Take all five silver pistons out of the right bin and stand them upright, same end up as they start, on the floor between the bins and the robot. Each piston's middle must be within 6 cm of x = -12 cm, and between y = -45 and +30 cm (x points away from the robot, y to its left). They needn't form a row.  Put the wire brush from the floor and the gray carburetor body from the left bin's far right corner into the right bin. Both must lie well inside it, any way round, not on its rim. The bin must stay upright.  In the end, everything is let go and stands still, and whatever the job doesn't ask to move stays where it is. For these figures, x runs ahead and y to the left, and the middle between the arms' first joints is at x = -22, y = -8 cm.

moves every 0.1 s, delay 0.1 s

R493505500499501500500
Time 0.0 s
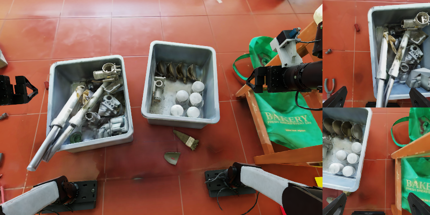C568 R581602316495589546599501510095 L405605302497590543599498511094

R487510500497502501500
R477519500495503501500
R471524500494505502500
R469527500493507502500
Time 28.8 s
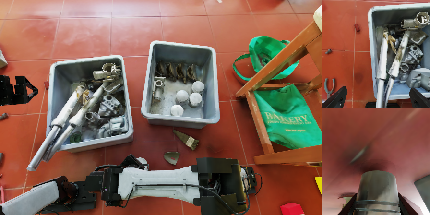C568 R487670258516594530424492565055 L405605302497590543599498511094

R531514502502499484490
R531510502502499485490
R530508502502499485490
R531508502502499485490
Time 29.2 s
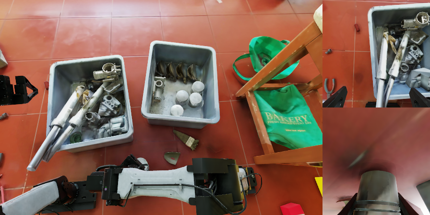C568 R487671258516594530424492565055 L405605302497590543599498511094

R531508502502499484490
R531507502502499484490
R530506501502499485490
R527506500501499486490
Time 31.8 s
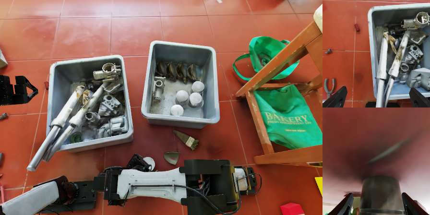C568 R497675258532590531423505564075 L405605302497590543599498511094

R492491503502500505500
R492491503502499505500
R493484503502499506500
R494478503502499507500
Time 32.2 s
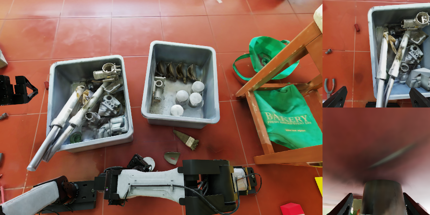C568 R496675258531590531423504564075 L405605302497590543599498511094

R494455503502499513500
R496436503503499517500
R499422505504501519500
R504419507505503518500
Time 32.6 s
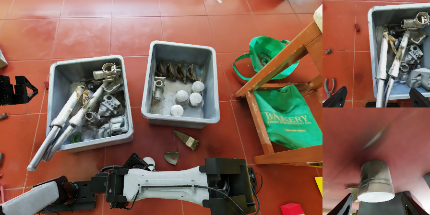C568 R493659258514594531424490564075 L405605302497590543599498511094

R509432512504510514500
R512443517503517512500
R515460522501523508500
R517471525499526505500
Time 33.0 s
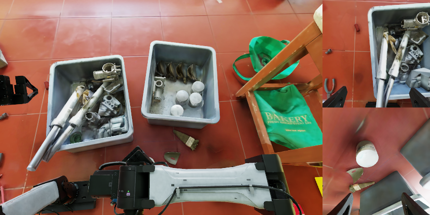C568 R495639263504595531437478575075 L405605302497590543599498511094

R517481524498527504500
R517486521497527503500
R516489519496527504500
R514490519495528504500
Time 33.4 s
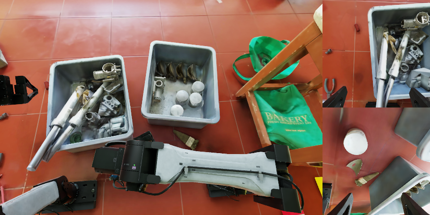C568 R500636271510596527460479589075 L405605302497590543599498511094

R514492519495528505500
R513492519495528505500
R513494518495528505500
R512494518495528506500
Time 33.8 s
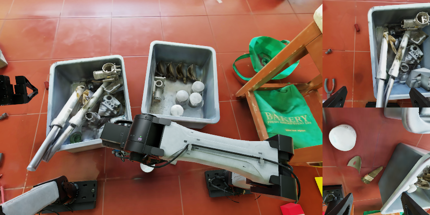C568 R504636277514597520485482597075 L405605302497590543599498511094

R511494518495527506500
R510494519496527506500
R510493519496527507500
R510494519497527507500
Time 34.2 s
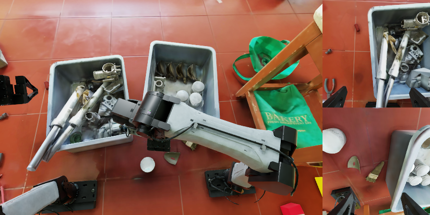C568 R509635285514598511517487598075 L405605302497590543599498511094

R510495519497527507500
R509494519498527507500
R509493519498527508500
R508493520499528508500
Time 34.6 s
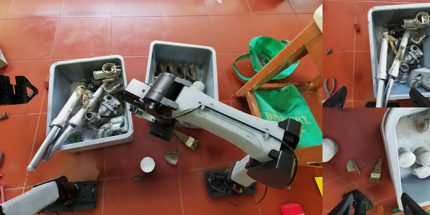C568 R513636292512599504544491589075 L405605302497590543599498511094

R507493521500528509500
R506492522501527509500
R505492523502527510500
R505492524502527510500
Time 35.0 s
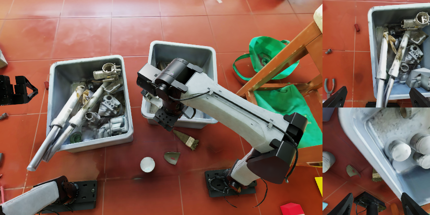C568 R517636298509600500565495576075 L405605302497590543599498511094

R505491524503527511500
R505491525504528511500
R505493525505528510500
R506497525505528510500
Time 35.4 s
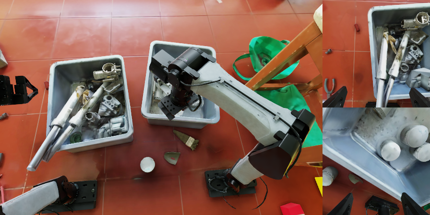C568 R521635305502600500584499555075 L405605302497590543599498511094

R506505525504527509500
R508512526504528508500
R505523523504524506500
R502531521504520505500
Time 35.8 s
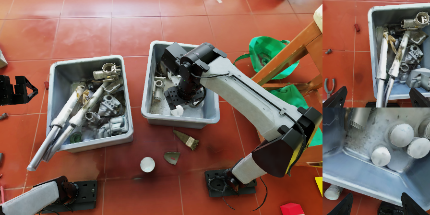C568 R525640312498600501595502530075 L405605302497590543599498511094

R499533518504516505500
R497523517504512505500
R495520515504507504500
R494519512503504503500
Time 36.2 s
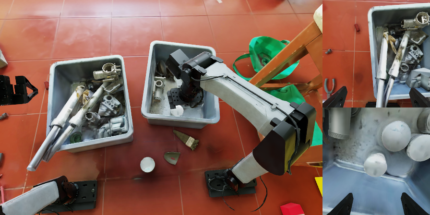C568 R526648314496600502598504517075 L405605302497590543599498511094

R495522508502502502500
R496522506
R497520506501502501500
R497517506
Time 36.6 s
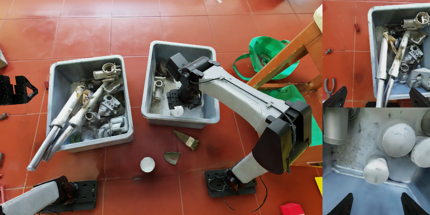C568 R526654315495600502599504516075 L405605302497590543599498511094

R497515506
R497515506500501500500
R498515505
R498515505
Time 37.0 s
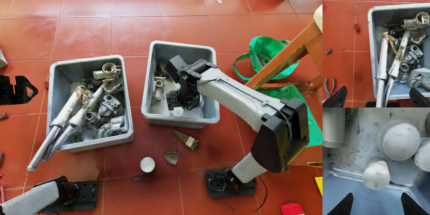C568 R525657315496600502599504516075 L405605302497590543599498511094

R499511504
R499508504
R499507503
R499506503
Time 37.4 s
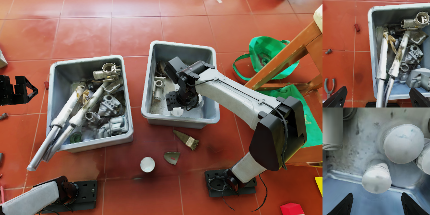C568 R525658316495600502599504516075 L405605302497590543599498511094

R500506503
R500506503
R500506502
R500504501
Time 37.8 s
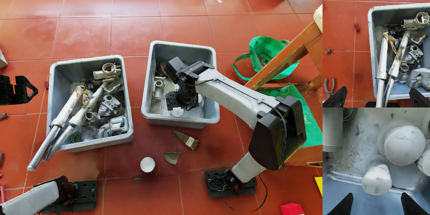C568 R525659316495600502599504516075 L405605302497590543599498511094

hold
hold
hold
hold
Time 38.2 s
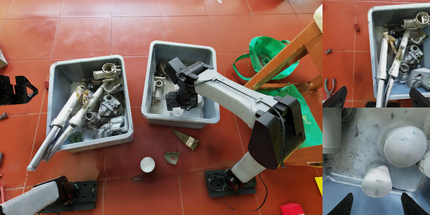C568 R525660316495600502599504515075 L405605302497590543599498511094

hold
R499508500498500499500
R498516501497500497500
R498524500495500496500
R498527501495500496500
R498520501497500497500
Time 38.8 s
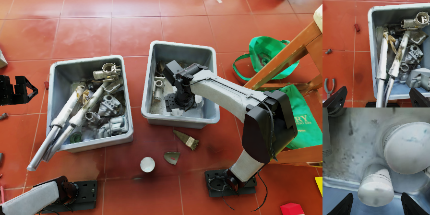C568 R525667316499600496599501515075 L405605302497590543599498511094

R497514502498499498500
R497507502
R498503502
R498500502501499500460
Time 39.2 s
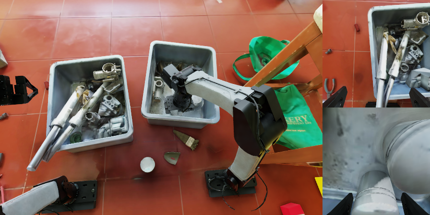C568 R525671316501600494599500514075 L405605302497590543599498511094

R498498501501499500460
R498498501500499500460
R498498501500499500460
R499498501500499500460
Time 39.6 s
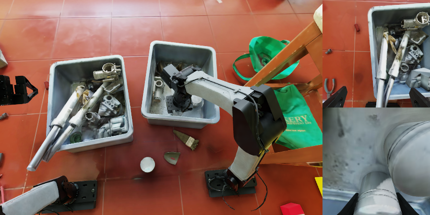C568 R525671316501600494599500514056 L405605302497590543599498511094

R499498501
R499493501
R499487501
R499480501
R500475500
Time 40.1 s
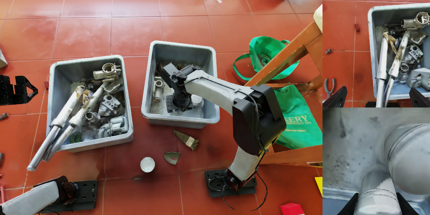C568 R524669317501600494599500514056 L405605302497590543599498511094

R501464498
R502455497
R502461497
R503471495
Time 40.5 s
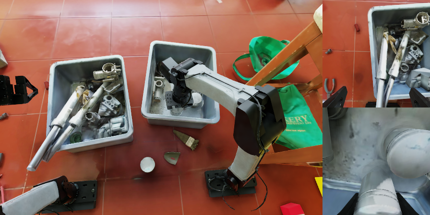C568 R524661318501600494599500514056 L405605302497590543599498511094

R505482494
R504486494
R502487497
R501487498
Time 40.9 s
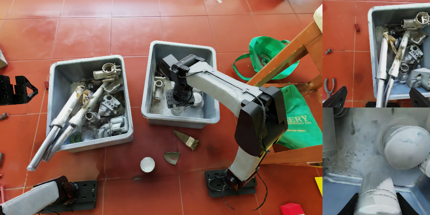C568 R525660317502600492599499514056 L405605302497590543599498511094

R501488499
R501491500
R500496500
hold
